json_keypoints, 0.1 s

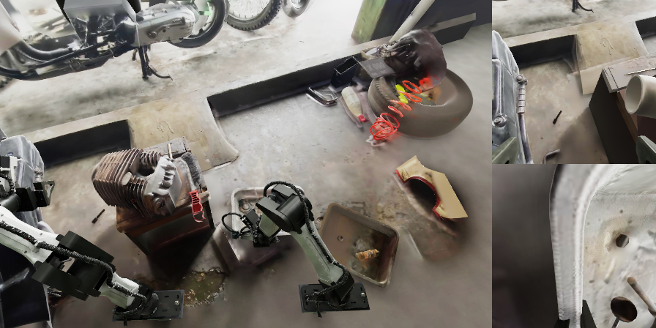R 285 -80 -298, 34 4 -94, 94 1 34, 7. L 269 566 189, 83 0 -56, 2 -100 3, 94. Camera -143 -3 865, 56 -3 -83, -4 -100 0
{"right": {"points": [243.9, -84.1, -185.6, 271.8, -79.9, -303.0, 297.4, -79.5, -293.8]}, "left": {"points": [169.7, 565.3, 256.3, 270.1, 508.8, 190.2, 267.5, 622.7, 187.2]}}

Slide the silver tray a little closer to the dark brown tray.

{"right": {"points": [244.1, -84.0, -185.8, 255.9, -80.1, -309.1, 314.4, -79.3, -287.8]}, "left": {"points": [169.6, 565.2, 256.4, 270.1, 508.7, 190.4, 267.6, 622.6, 187.5]}}
